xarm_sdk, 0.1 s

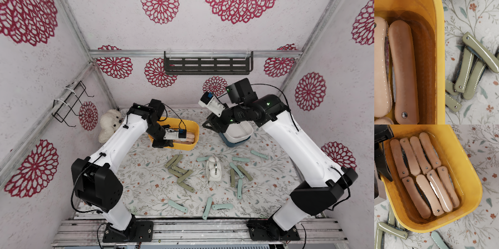R 336 -24 335, 36 60 -71, 86 -51 0, 39. L 315 132 200, 4 -42 -91, -99 13 -11, 6. Camera -58 64 792, 64 -1 -77, -1 -100 1
right.set_servo_cartesian([336.4, -24.1, 334.8, 179.7, -44.8, 59.5])
right.set_gripper_position(363)
left.set_servo_cartesian([315.0, 131.7, 200.1, -173.2, -23.8, -100.3])
left.set_gripper_position(54)

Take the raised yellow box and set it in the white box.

right.set_servo_cartesian([335.1, -22.1, 332.9, 180.2, -44.5, 59.8])
right.set_gripper_position(368)
left.set_servo_cartesian([273.3, 125.1, 204.0, -170.4, -26.7, -118.8])
left.set_gripper_position(0)
